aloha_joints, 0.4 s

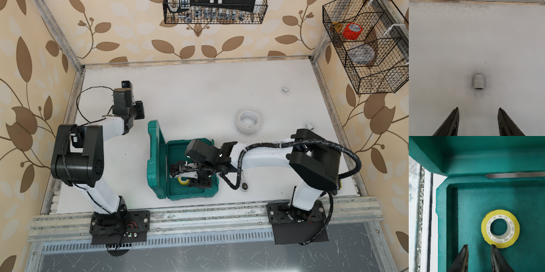R joints 65 98 54 -19 -14 -22, 122 60 49, -4 50 -86, 100 2 -3, 24. L joints -6 99 49 8 -6 -6, 443 279 80, 75 3 -66, 4 -100 0, 44. Camera -175 31 917, 49 -3 -87, -6 -100 0
[-0.104, 1.720, 0.850, 0.144, -0.106, -0.099, 0.46, 1.138, 1.716, 0.950, -0.336, -0.247, -0.382, 0.26]

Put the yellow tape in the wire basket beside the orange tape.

[-0.104, 1.720, 0.850, 0.144, -0.106, -0.099, 0.47, 1.151, 1.780, 0.970, -0.224, -0.232, -0.352, 0.24]
